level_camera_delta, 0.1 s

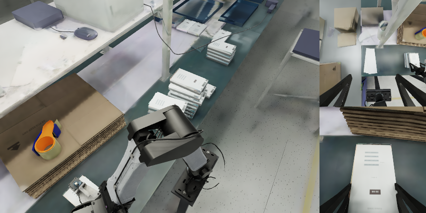R -222 743 191, -54 77 34, 55 2 83, 84. L -468 412 -116, -40 87 30, 58 -1 81, 95. Camera 834, 1 77 63, 100 -1 0

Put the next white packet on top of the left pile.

R499509513509505505493 L500500500500500500501
